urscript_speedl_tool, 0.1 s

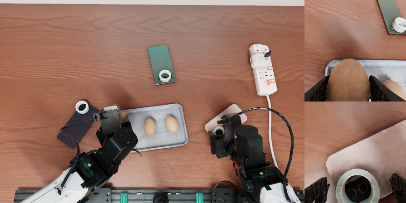R 237 755 148, -14 77 62, 97 0 23, 72. L -94 702 176, 8 62 78, 97 -22 8, 43. Camera 785, 1 95 32, 100 -1 0

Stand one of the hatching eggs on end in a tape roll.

speedl(in_tool([0.000, 0.000, 0.000, 0.00, 0.00, 0.00]), a=5) # right
rq_move(62) # right
speedl(in_tool([0.046, -0.047, -0.007, 0.22, -0.38, -0.61]), a=5) # left
rq_move(152) # left
